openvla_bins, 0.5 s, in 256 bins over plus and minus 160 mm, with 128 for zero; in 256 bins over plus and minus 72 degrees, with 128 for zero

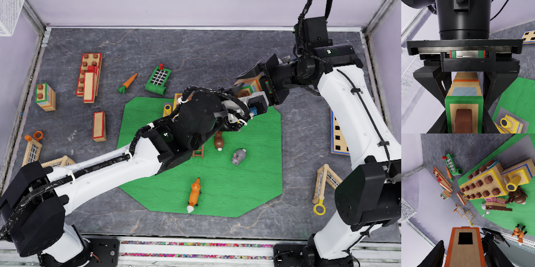R 108 -115 742, -74 9 67, 43 83 36, 52. L 97 -97 714, 63 -56 54, 42 83 36, 31. Camera 863, -2 -38 -93

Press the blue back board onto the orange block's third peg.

128 128 127 128 128 128 0 128 128 128 128 128 128 0
